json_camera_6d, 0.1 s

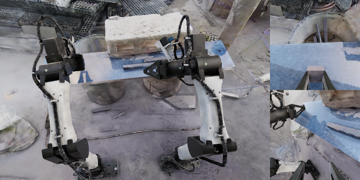R 55 -75 616, -84 2 54, 53 -16 84, 42. L -259 -134 709, -2 -34 94, 100 -7 0, 22. Camera 920, -2 -53 -85
{"right": {"position": [0.055, -0.075, 0.616], "rotation": [-0.101, -0.987, -0.125, 0.526, -0.160, 0.835], "gripper": 0.042}, "left": {"position": [-0.259, -0.134, 0.709], "rotation": [-0.070, -0.939, -0.338, 0.997, -0.074, -0.002], "gripper": 0.022}}

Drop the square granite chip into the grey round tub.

{"right": {"position": [0.055, -0.074, 0.616], "rotation": [-0.101, -0.987, -0.124, 0.526, -0.159, 0.835], "gripper": 0.042}, "left": {"position": [-0.260, -0.219, 0.727], "rotation": [-0.064, -0.849, -0.524, 0.995, -0.093, 0.030], "gripper": 0.000}}
